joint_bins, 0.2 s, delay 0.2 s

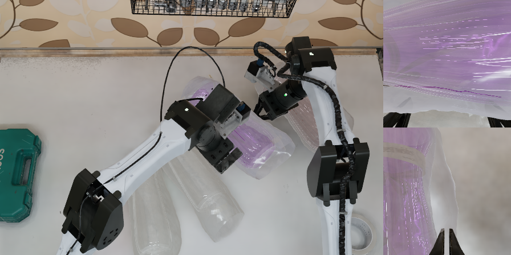R joints 5 147 146 -89 -33 -31, 477 -172 108, -5 55 -83, 57 -67 -47, 6. L joints -44 134 126 -62 2 7, 385 -68 120, 23 -27 -93, -77 -63 -1, 95. Camera -121 -5 1137, 48 0 -88, -1 -100 0

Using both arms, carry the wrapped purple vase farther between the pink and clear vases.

129 132 133 133 120 133 21 131 128 128 128 129 130 255
